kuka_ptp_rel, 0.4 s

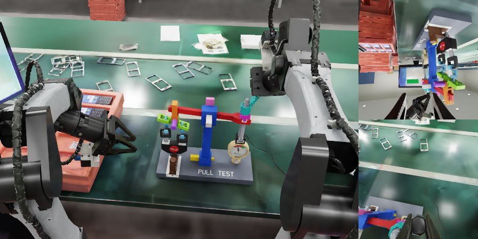R joints -2 82 82 -42 -10 -8, 409 -182 292, 74 15 -66, 19 -98 -1, 18. L joints 14 84 63 -67 55 -91, 274 128 190, 22 -79 -57, 97 26 2, 36. Camera -262 -45 730, 76 8 -64, 10 -99 0

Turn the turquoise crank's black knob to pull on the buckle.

R: PTP_REL {A1 2.02, A2 1.87, A3 1.72, A4 -0.15, A5 1.69, A6 1.76}
R: GRIP(0.0)
